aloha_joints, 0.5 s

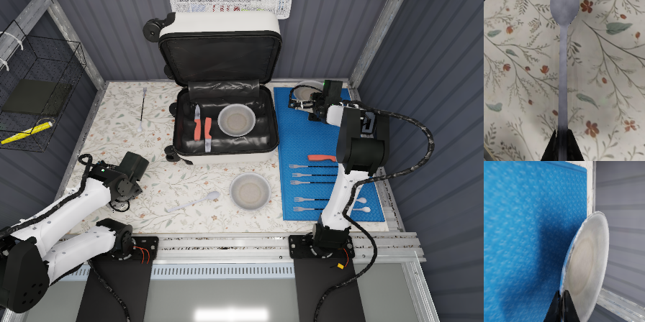R joints -6 115 71 3 -8 -88, 533 -339 77, 77 5 -64, 64 -10 76, 4. L joints -20 54 26 -54 -30 -61, 157 336 52, 28 43 -86, 70 -70 -12, 9. Camera -179 -47 827, 52 -1 -86, -1 -100 1
[-0.345, 0.944, 0.449, -0.949, -0.515, -1.061, 0.09, -0.101, 2.004, 1.242, 0.060, -0.135, -1.543, 0.05]

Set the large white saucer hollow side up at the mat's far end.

[-0.345, 0.944, 0.449, -0.949, -0.515, -1.061, 0.00, -0.103, 2.051, 1.207, 0.137, -0.138, -1.536, 0.00]
